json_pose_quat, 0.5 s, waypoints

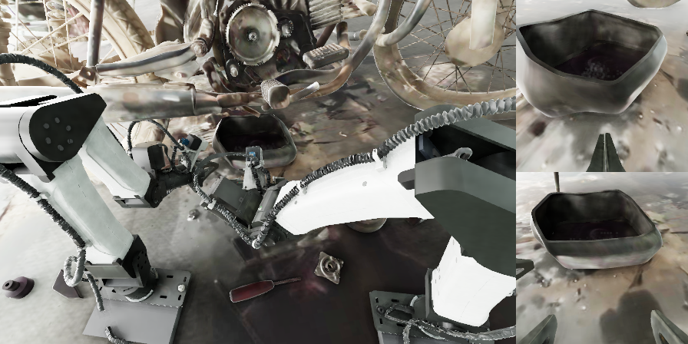R 247 63 89, 87 9 -48, 11 -99 0, 84. L 326 201 43, 66 -65 -38, -69 -73 5, 0. Camera -76 0 550, 60 11 -79, 11 -99 -5
{"right": {"position": [0.247, 0.063, 0.089], "rotation": [0.026, -0.859, -0.048, -0.508], "gripper": 0.084}, "left": {"position": [0.326, 0.201, 0.043], "rotation": [0.227, 0.776, -0.293, 0.510], "gripper": 0.000}}

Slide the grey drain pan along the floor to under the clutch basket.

{"right": {"gripper": 0.085}, "left": {"position": [0.365, 0.180, 0.047], "rotation": [0.208, 0.773, -0.290, 0.525]}}
